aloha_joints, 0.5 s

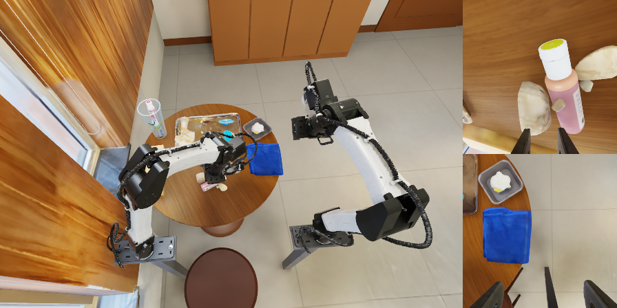R joints 13 72 79 -69 6 12, 284 -262 249, 47 0 -88, 0 -100 0, 69. L joints -53 111 81 -65 -18 27, 244 73 62, 19 26 -95, -96 -13 -23, 23. Camera -193 2 900, 53 -2 -85, -7 -100 -3
[-0.927, 1.943, 1.413, -1.133, -0.318, 0.469, 0.25, 0.228, 1.261, 1.380, -1.210, 0.104, 0.204, 0.73]

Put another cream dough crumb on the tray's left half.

[-0.914, 1.951, 1.372, -1.073, -0.316, 0.487, 0.25, 0.228, 1.261, 1.380, -1.210, 0.104, 0.204, 0.74]
